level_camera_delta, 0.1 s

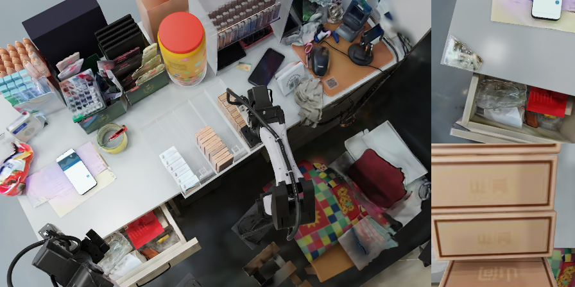R 133 1338 410, -3 99 13, 83 -5 55, 54. L -334 1144 48, -32 88 34, 71 -1 71, 92. Camera 1442, 1 96 27, 100 -1 0

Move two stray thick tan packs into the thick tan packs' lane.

R508518487493498501459 L500500500500500500500
